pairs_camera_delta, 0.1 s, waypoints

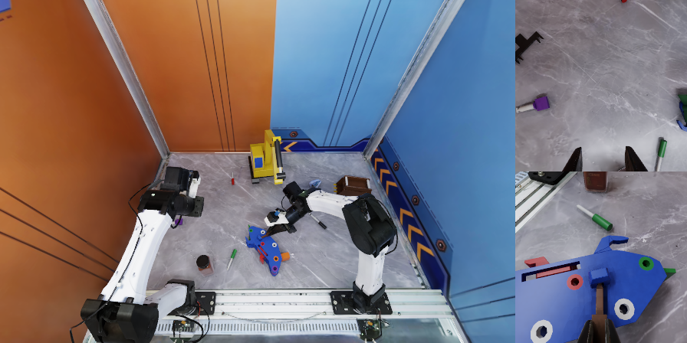R 52 245 852, -73 64 22, -42 -69 59, 10. L -221 125 755, 7 21 97, 99 10 -9, 34. Camera 874, 0 -65 -76

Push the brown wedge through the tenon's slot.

R: position x=+4 y=+3 z=-2 rotation rx=-0.5 ry=-2.0 rz=-2.7 grip=-10 | L: position x=+0 y=+0 z=+0 rotation rx=-0.3 ry=-0.4 rz=+0.1 grip=-1
